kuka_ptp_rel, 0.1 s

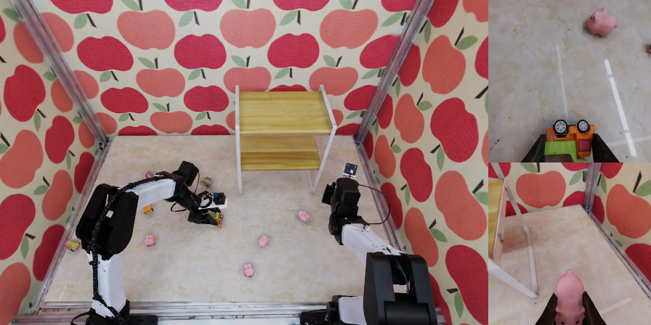R joints -4 79 32 19 14 8, 390 -372 140, 84 -31 -44, -34 -94 0, 23. L joints -21 118 76 -38 42 72, 332 51 40, -13 -67 -73, -99 15 4, 45. Camera -110 -40 890, 63 -1 -78, -2 -100 0

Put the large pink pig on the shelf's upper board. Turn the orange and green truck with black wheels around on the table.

R: PTP_REL {A1 0.76, A2 -1.00, A3 1.40, A4 -2.03, A5 0.32, A6 0.14}
R: GRIP(18.4)
L: PTP_REL {A1 -0.59, A2 -0.29, A3 0.68, A4 -1.04, A5 -1.54, A6 -0.24}
L: GRIP(40.4)
